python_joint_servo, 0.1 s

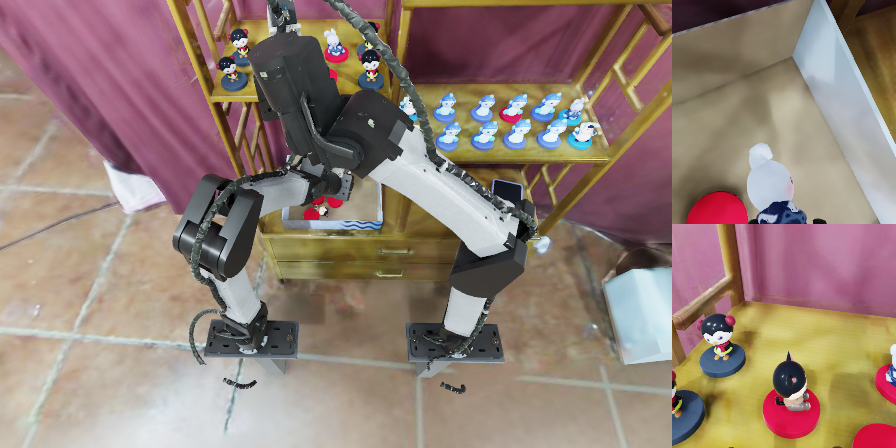R joints 67 100 128 -45 50 13, 287 111 509, 95 27 -18, 27 -96 -1, 41. L joints -26 96 55 -6 8 -7, 381 17 102, 55 -42 -72, -44 -88 18, 24. Camera -196 17 839, 52 3 -85, 2 -100 -2
right.servo_j([1.165, 1.740, 2.238, -0.781, 0.873, 0.232])
right.gripper.move(0.041)
left.servo_j([-0.455, 1.669, 0.956, -0.100, 0.136, -0.121])
left.gripper.move(0.024)

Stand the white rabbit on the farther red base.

right.servo_j([1.191, 1.570, 2.119, -0.893, 0.842, 0.346])
right.gripper.move(0.042)
left.servo_j([-0.441, 1.461, 0.763, 0.037, 0.180, -0.040])
left.gripper.move(0.020)
